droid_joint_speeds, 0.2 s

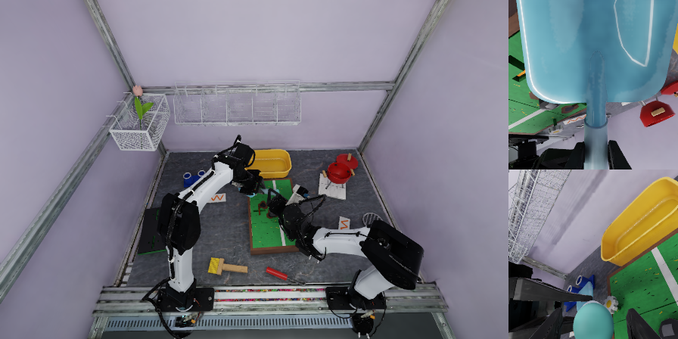R joints 52 92 37 46 33 60, 340 -25 172, 94 30 -14, 7 -58 -81, 49. L joints -28 112 99 -54 28 -98, 366 22 158, 8 -58 -81, 89 -32 32, 20. Camera -118 54 877, 64 0 -77, -1 -100 -1

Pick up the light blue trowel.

[0.00, -0.01, 0.00, -0.01, 0.00, 0.00, 0.47, 0.00, 0.00, 0.00, 0.00, 0.00, 0.00, 1.00]
